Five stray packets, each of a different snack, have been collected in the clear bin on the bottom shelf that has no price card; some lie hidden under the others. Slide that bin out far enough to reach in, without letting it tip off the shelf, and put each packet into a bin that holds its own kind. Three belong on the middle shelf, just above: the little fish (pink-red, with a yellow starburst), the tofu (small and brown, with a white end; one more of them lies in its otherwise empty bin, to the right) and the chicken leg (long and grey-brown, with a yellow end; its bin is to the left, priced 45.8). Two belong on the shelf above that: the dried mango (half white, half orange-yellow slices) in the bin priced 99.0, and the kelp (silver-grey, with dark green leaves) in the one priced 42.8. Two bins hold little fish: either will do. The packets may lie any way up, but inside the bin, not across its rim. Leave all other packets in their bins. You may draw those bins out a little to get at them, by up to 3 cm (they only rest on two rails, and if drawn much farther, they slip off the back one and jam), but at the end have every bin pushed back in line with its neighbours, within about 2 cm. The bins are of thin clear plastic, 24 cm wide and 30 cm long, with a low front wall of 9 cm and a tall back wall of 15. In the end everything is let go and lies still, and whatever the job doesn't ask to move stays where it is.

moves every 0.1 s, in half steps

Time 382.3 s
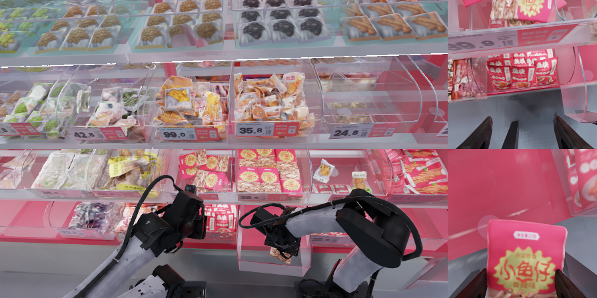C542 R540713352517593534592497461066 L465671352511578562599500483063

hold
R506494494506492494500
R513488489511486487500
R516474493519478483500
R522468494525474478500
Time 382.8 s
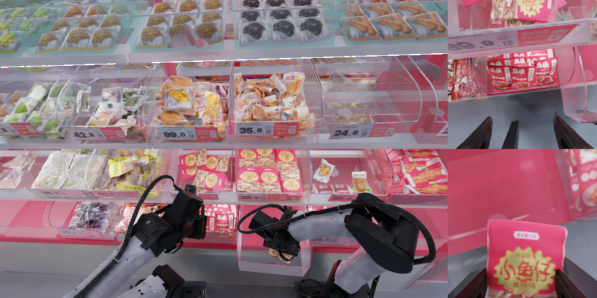C542 R538708352516589542595498468066 L465671352511578562599500483063

R522458498530466472500
R522450500534462468500
R517426507539452461500
R509406511545446457500
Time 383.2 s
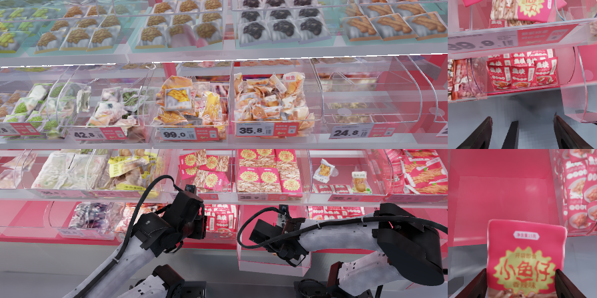C542 R538698351514579560599491490066 L465671352511578562599500483063

R503388516545438451500
R497378518542434443500
R490376523534436443500
R486382523528440442500
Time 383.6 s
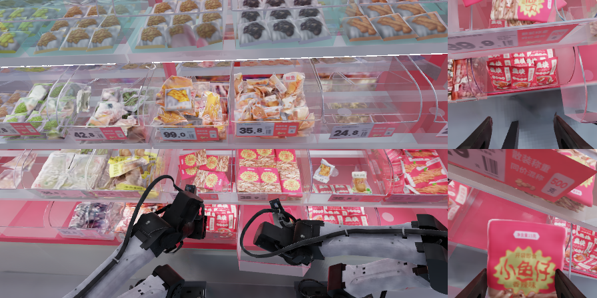C542 R536679352506563577593469518066 L465671352511578562599500483063

R490392529522442438500
R490398531518444437500
R489404539515442433500
R487408547515442431500
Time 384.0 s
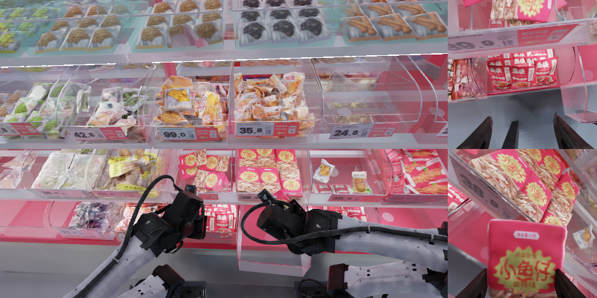C542 R533662357498554584575445538066 L465671352511578562599500483063

R480426558511440425500
R472444564504436421500
R473460578502436422500
R472472590503434424500
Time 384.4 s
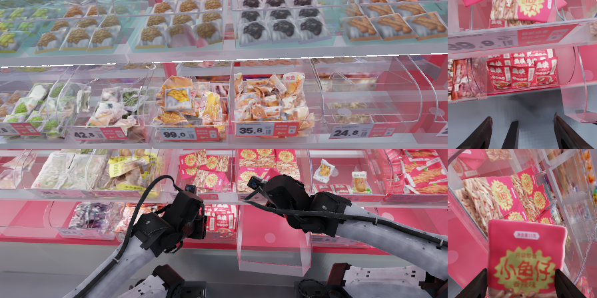C542 R532649369493550587544424547066 L465671352511578562599500483063

R477506602503436432500
R480532610504440440500
R485556605499452456500
R489580599494462466500
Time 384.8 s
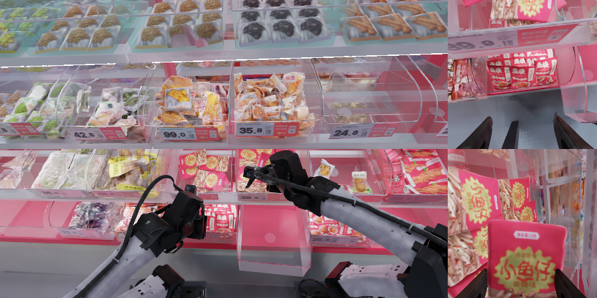C542 R531649389489547588517414548066 L465671352511578562599500483063

R486584579489472485500
R484582559486480499500
R486562535487488509500
R493548521489494513500
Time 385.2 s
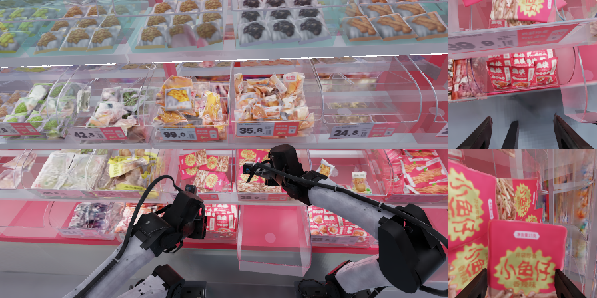C542 R530656399484549586513415551065 L465671352511578562599500483063

R497540510489498513500
R498542506489500511500
R498542504488500507500
R500540502490498505500
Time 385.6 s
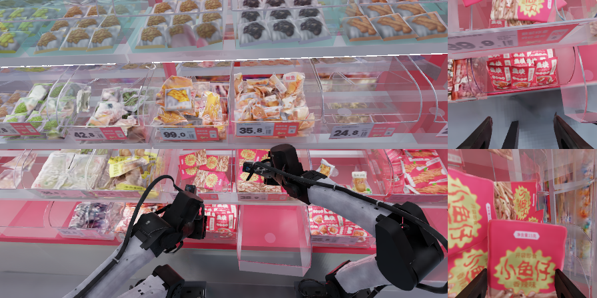C542 R530657400483549586517416551065 L465671352511578562599500483063

R502536502492498503500
R502536502492498503500
R502536502492498503514
R502536502492498501514
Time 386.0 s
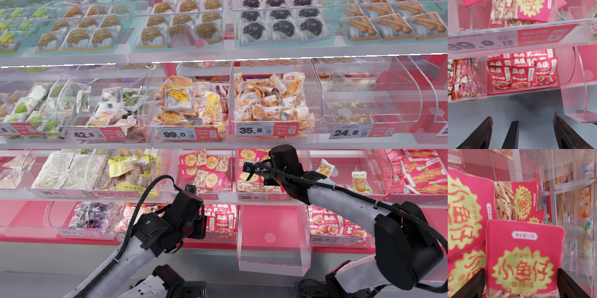C542 R530658400482549585518416552075 L465671352511578562599500483063

R502530500492498501508
R500518500
R500506500
hold
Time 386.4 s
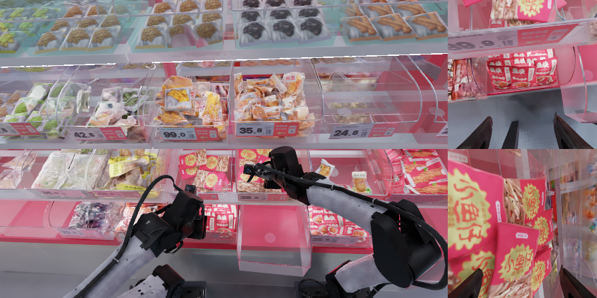C542 R530661400481551584518418554078 L465671352511578562599500483063

R500488496504500502500
R501474492510500503500
R501468490510500503500
R501464490512500503500
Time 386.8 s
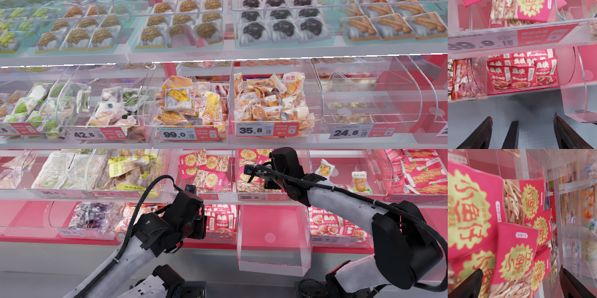C542 R530660400480550585519417553078 L465671352511578562599500483063

R499464492512500503500
R499470490510500501500
R499478490506500500500
R499478492
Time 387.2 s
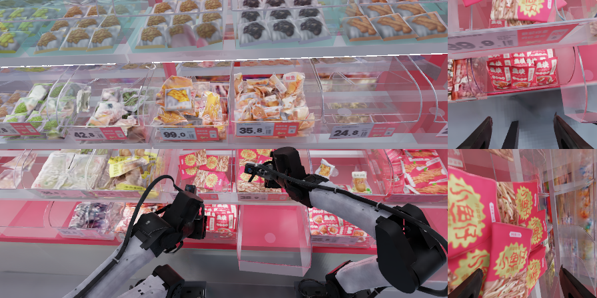C542 R530658399480547586520416551078 L465671352511578562599500483063

R500480494
R500480494
R500480494
R500480494
R502482496
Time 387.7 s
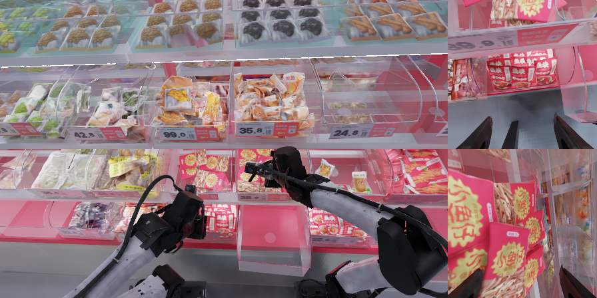C542 R530657399479546586520416550078 L465671352511578562599500483063

R500488496
R500494498
R500496500
R500496502
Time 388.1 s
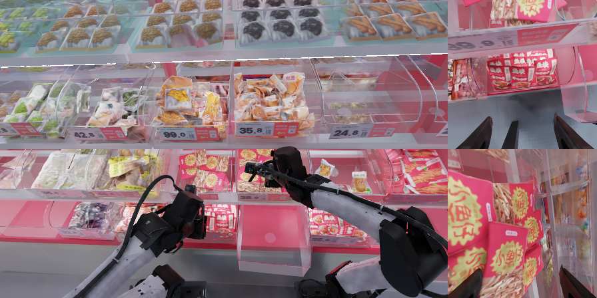C542 R530656399480546587520415549078 L465671352511578562599500483063

hold
hold
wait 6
R505486482500500500495 L518500497500510502500
R509478463500500500495 L538500493498522506500
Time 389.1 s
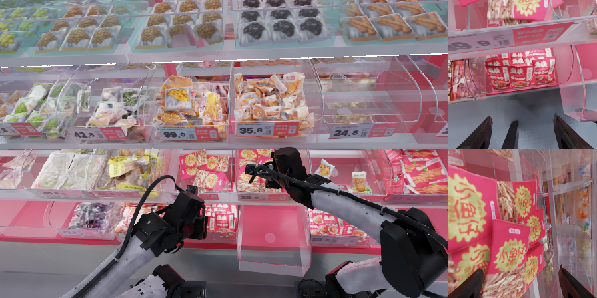C542 R531656397480547586518416551076 L467672351513578561598500479063

R520454438502500504494 L571508485495542514500
R530442422500504506494 L597512481493558519500
R544446413495512516494 L617514478494570523500
R554448414492520529494 L626514473494578525500
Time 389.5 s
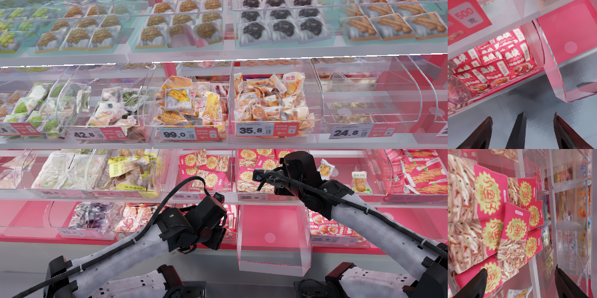C542 R537649382481550584519418553067 L482678346519585549586509449063

R575460424483536545494 L638514470494584523500
R589474433476546556494 L644516466493586521500
R600486441471554564494 L644526464493588521495
R600494443469556570494 L644532462493588521495
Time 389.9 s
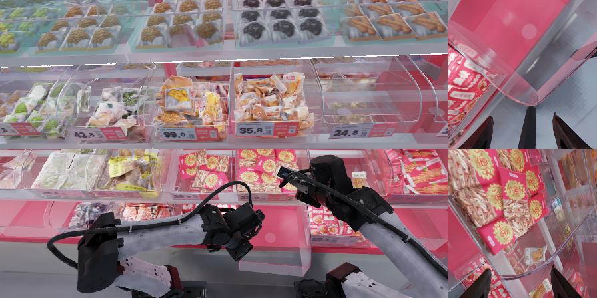C542 R554645368491558581550432554059 L503687340522592532554516417060

R592494441471556574494 L642538462493588519494
R584494440475556574500 L640542462493588517494
R576500444475556572500 L618536466495576512494
R569504451477556570500 L598530471497564508494
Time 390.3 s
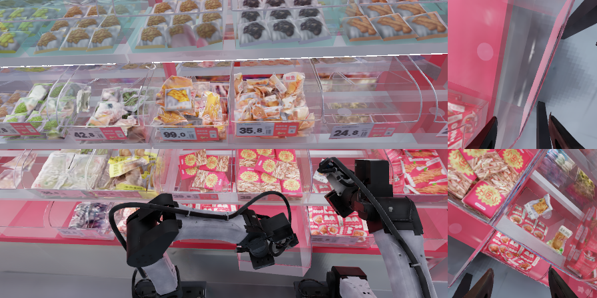C542 R575646356503569572586461533055 L520698334518597518515516402051

R559500460483552565500 L571516481496548504494
R554500468486550561500 L555510488498536500494
R536500475495540548500 L546498493500526496494
R523498480503530536500 L542492495500520494494
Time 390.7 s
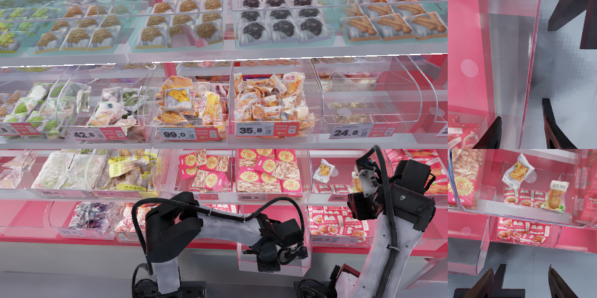C542 R586647347507578563599489502055 L525703332515598513498514401042

R507494487506516526500 L538484499499514492495
R504492498505510520500 L534482502499508492500
R500494506503504514500 L532482504501506492500
R503500508501502514500 L530484504501506492500
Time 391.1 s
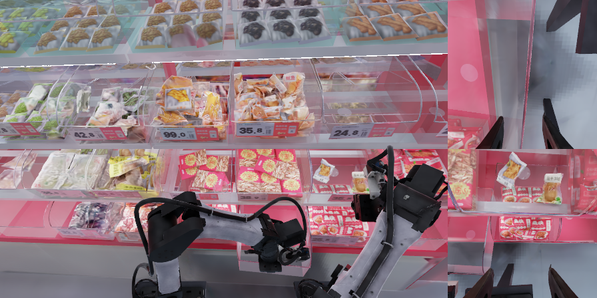C542 R587646345507578563600495494055 L526703332515598513495514401039

R502502506501502512500 L528484502501506492500
R501502508503500510500 L522486502500504494500
R499500508503498508500 L514492501
R499500508503498508500 L508496499
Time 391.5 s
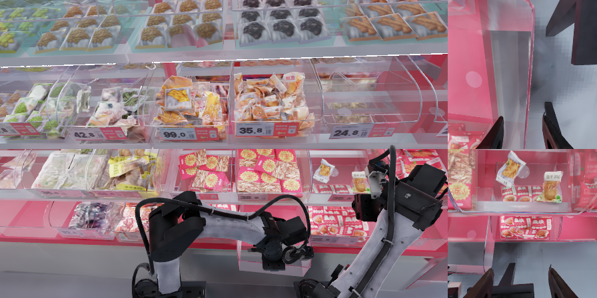C542 R587646345507578562600497493055 L529701332518598512493514401039

R499500508503500508500
R499500508503500508500
R498500504
hold
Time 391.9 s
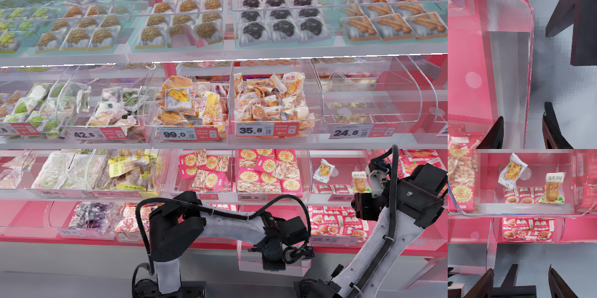C542 R587646346504577563600500494055 L529701332518598512493514401039

hold
hold
hold
hold
L492528501
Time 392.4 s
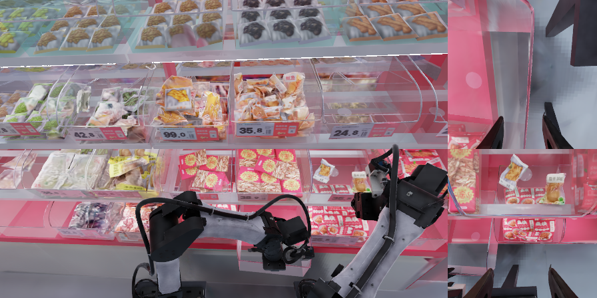C542 R587646346504577564600500494055 L530701332519597512493514401039

L486556499500500504500
L482576499498500506495
L470590496497500510495
L474578498499500508494
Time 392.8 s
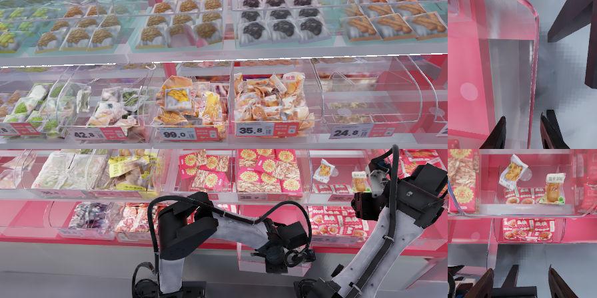C542 R587646346504577564600500494055 L533709333522597513494515401033

L472566498499500508494
L470550498499500510495
L468542498499500510500
L468530498499498508500
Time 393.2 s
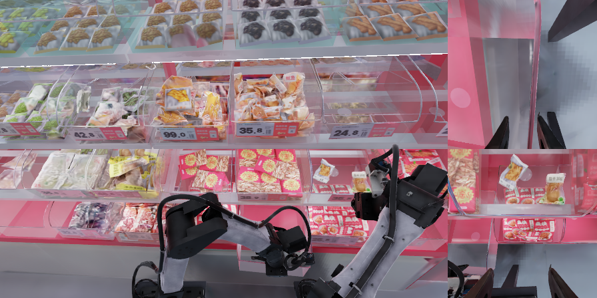C542 R587646346504577564600500494055 L533715333522597513493515401028

L468524498499498508500
L468522498499498508500
L468522498499498508500
L479510522500498506500
L489498545504498504500
